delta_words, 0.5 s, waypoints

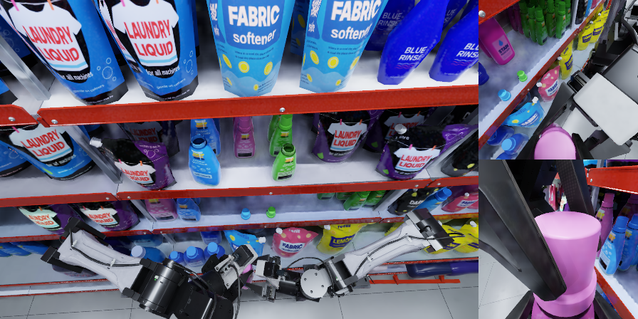R -7 734 123, -97 10 24, 24 -1 97, 50. L -6 673 122, 65 61 45, 59 -3 -81, 31. Camera 969, -2 84 54, 100 3 0

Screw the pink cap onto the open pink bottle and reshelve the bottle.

R up 5 near 9 ccw 15 tipleft 1 close 42 L near 6 cw 17 tipleft 1 close 11
